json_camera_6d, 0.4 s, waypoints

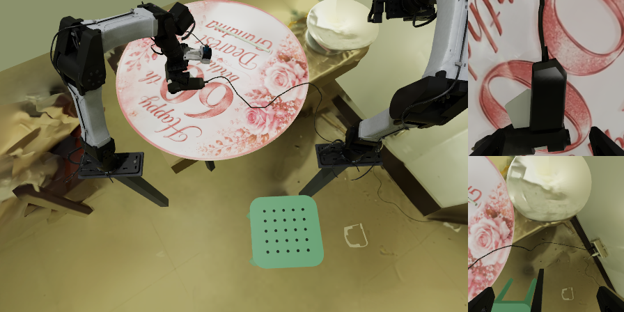R 410 -369 706, -1 -13 99, 100 -5 1, 95. L -173 -293 947, 16 33 93, 9 93 -35, 80. Camera 863, -2 -35 -94
{"right": {"position": [0.410, -0.369, 0.706], "rotation": [-0.049, -0.990, -0.130, 0.999, -0.050, 0.006], "gripper": 0.095}, "left": {"position": [-0.173, -0.293, 0.947], "rotation": [0.984, -0.137, -0.116, 0.089, 0.934, -0.345], "gripper": 0.080}}

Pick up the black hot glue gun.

{"right": {"position": [0.410, -0.369, 0.706], "rotation": [-0.049, -0.990, -0.130, 0.999, -0.050, 0.007], "gripper": 0.095}, "left": {"position": [-0.156, -0.289, 0.954], "rotation": [0.986, -0.081, -0.149, 0.021, 0.930, -0.368], "gripper": 0.080}}
